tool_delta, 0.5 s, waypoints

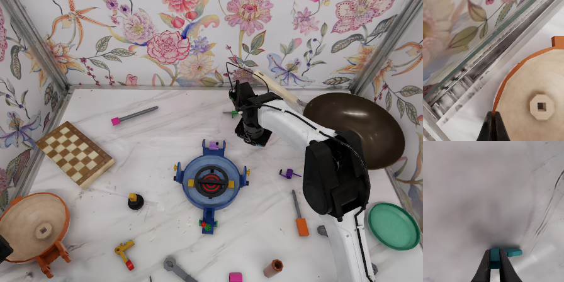R 152 670 490, 19 93 32, 85 1 -52, 11. L -493 628 130, -34 85 40, 69 -6 72, 4. Camera 696, 1 81 58, 100 -1 0

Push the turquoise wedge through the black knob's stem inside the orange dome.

R501501500500501500489 L493501502500497500527
